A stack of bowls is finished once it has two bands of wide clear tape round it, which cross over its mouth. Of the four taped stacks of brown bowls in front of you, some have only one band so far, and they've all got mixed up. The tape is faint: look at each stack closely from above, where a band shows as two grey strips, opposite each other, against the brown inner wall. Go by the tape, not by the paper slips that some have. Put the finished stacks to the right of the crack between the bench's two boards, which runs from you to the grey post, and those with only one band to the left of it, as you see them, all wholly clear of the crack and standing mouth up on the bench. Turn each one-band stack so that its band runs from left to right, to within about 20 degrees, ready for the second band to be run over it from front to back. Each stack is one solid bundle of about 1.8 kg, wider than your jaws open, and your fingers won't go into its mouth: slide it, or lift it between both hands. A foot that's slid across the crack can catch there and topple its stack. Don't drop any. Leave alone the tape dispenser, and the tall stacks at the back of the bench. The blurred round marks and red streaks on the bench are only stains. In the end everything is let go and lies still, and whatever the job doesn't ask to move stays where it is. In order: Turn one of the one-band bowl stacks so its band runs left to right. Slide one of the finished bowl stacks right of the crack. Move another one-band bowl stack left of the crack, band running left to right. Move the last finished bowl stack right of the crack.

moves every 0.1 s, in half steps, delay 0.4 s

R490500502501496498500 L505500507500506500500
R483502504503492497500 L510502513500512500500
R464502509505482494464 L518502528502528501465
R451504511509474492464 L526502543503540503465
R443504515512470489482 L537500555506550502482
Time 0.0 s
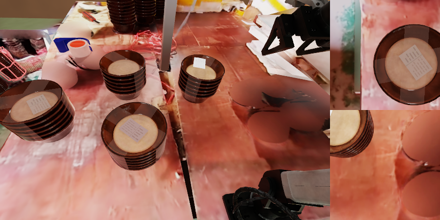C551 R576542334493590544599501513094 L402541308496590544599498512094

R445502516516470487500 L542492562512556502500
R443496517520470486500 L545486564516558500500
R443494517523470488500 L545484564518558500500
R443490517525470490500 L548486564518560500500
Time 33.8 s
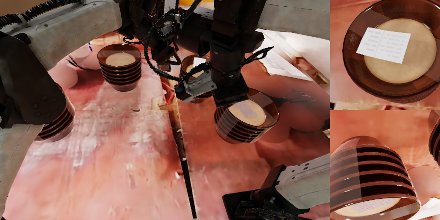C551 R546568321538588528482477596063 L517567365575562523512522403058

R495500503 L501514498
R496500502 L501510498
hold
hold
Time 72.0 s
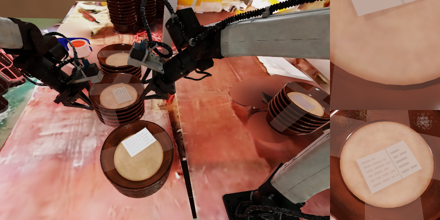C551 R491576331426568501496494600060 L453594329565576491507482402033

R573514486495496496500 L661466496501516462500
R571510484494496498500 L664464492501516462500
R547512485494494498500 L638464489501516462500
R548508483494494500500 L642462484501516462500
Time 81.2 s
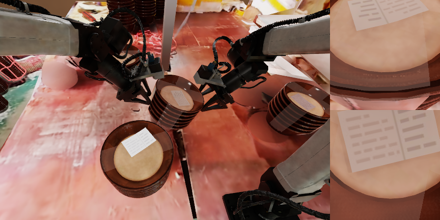C551 R535591333433573489485501599060 L495585329567574501503498400033

R475472505506500505500 L490498505509506492500
R476472506507500504500 L492492509511506491500
R484478507509500502500 L499488510511506491500
R488482508510498501500 L501486514511504491500
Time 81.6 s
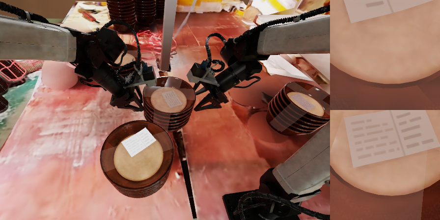C551 R529589332432572487484503599060 L489591327563577498505493400033

R492486509508498499500 L501484514511504491500
R494488510508498499500 L501484514511504491500
R494486510508498499500 L500484513509504492500
R492486509510498501500 L500486513506502492500
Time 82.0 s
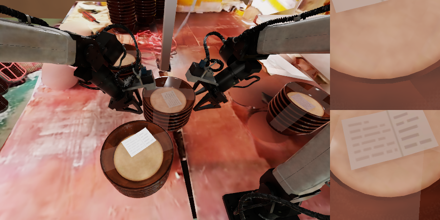C551 R529589331433573488487504599060 L489593326563578497504493400033

R492486509510498501500 L501492508505502494500
R494486510510498501500 L502496504
R494486510510498501500
R494486510509498502500
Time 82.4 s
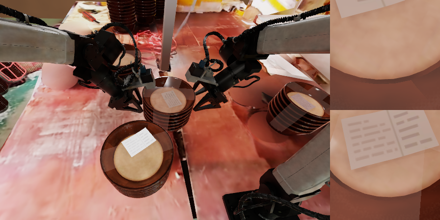C551 R529589331433574488487504599060 L488591327565576498503496400033

R492486509506498502500
R494488508506498502500
R495490506
R497494503
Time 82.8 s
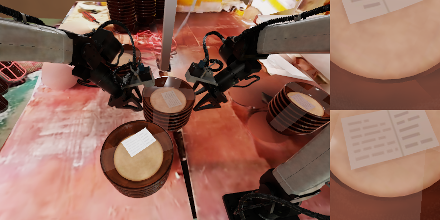C551 R529589331434574488486503599060 L489591328566575499502497400033

R497496503
hold
hold
hold
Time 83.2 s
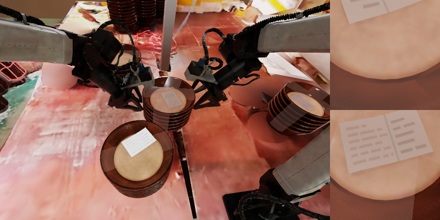C551 R529588332434574490486501599060 L489591328566575499502497400033

hold
R501494490497512500500 L499510502495504496500
R501488483496522499500 L499522504491508492500
R504484474496532499500 L498530506488512487500
R505486470493536499500 L499544507482516484500
R494498476490526502500 L509540505483514489500
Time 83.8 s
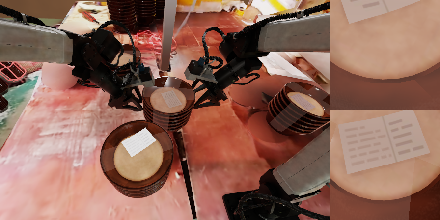C551 R528587333434575490486500599060 L489591328567575499502497400033

R483508483489514504500 L516526500488510492500
R473512485489504507500 L519510493491508495500
R466508484492498512500 L519506493493508496500
R462506486494494513500 L514508493493508496500
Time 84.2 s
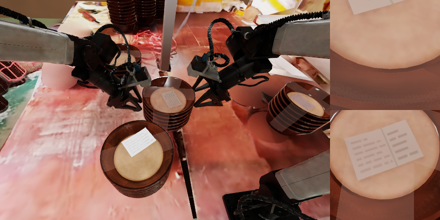C551 R529582330433574502500497600060 L488594330571570493497494400033

R459504486496494517500 L510508495494506498500
R452502488497494516500 L502508491494506498500
R447502489497494516500 L495508490494506498500
R437500488498494514500 L485508487495506496500
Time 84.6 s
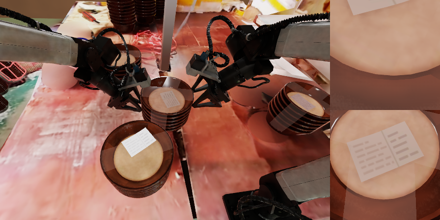C551 R528582329433574502503500600060 L488594329573568492495493400033

R428500489500494516500 L479506482495506496500
R421500488500492516500 L470504480495506496500
R415500488501492514500 L464498480498506496500
R421500488501490514500 L472494484498506496500
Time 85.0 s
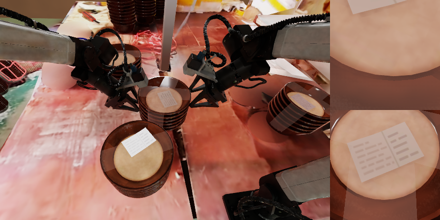C551 R524582329432573502503501600060 L485595329572569492496493400033

R428502486500488516500 L479492487500506494500
R459512486496494507500 L493494486497504497500
R486524486492498501500 L500498484494504498500
R493522486492498501500 L513492482495506493500
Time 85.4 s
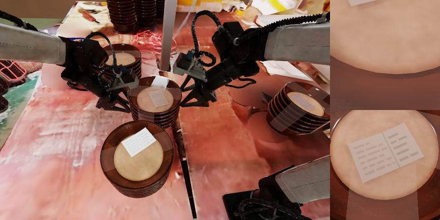C551 R517581329432573503503499600060 L478596329572569492497492400033

R495518485492498501500 L522490480495508490500
R486510483492494506500 L535482475495510485500
R476500482494492510500 L550474469494514479500
R477494481495488515500 L563470467494514476500
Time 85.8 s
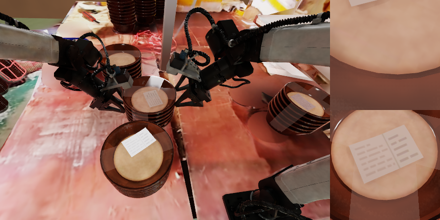C551 R514581329431573503503498600060 L475596329572569492496493400033

R477488478499486517500 L575466464494516474500
R491486474499486517500 L589466463494516474500
R506484468499484517500 L605464460494516474500
R530484465500484518500 L629464460495518472500
